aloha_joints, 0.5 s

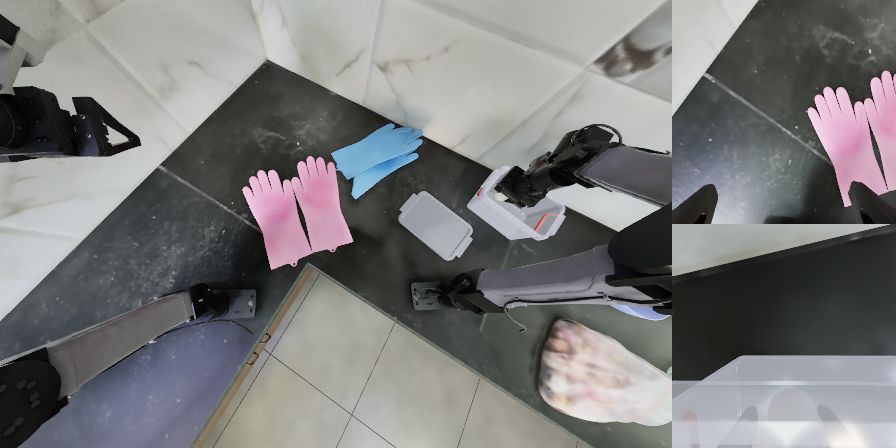R joints -36 99 60 -34 3 9, 286 -524 44, 20 -20 -96, -72 -70 -1, 43. L joints 13 76 99 -84 7 10, 272 357 318, 47 0 -88, 3 -100 2, 92. Camera 55 5 566, 28 -3 -96, -4 -100 2
[0.233, 1.327, 1.722, -1.472, 0.125, 0.170, 1.00, -0.634, 1.734, 1.050, -0.594, 0.051, 0.153, 0.47]

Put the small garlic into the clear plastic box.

[0.233, 1.327, 1.722, -1.472, 0.125, 0.170, 1.00, -0.635, 1.767, 1.041, -0.586, 0.051, 0.152, 0.63]
